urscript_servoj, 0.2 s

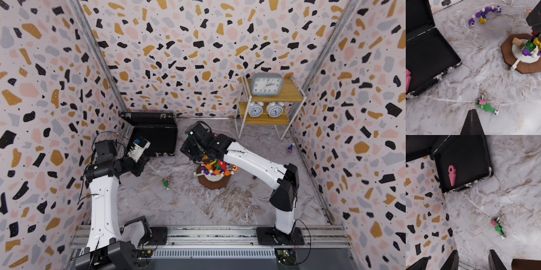R joints 55 112 110 -45 0 77, 302 130 238, 39 55 -74, -22 -72 -66, 29. L joints 21 59 60 -59 39 46, 257 290 239, 62 -45 -64, -59 -80 0, 0. Camera -129 62 879, 64 -2 -77, 0 -100 2
servoj([0.9539, 1.9508, 1.9184, -0.7815, -0.0034, 1.3408]) # right
rq_move(176) # right
servoj([0.3579, 1.0269, 1.0490, -1.0225, 0.6793, 0.7946]) # left
rq_move(255) # left

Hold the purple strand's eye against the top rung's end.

servoj([0.8448, 1.9170, 1.9147, -0.5947, 0.0420, 1.2524]) # right
rq_move(173) # right
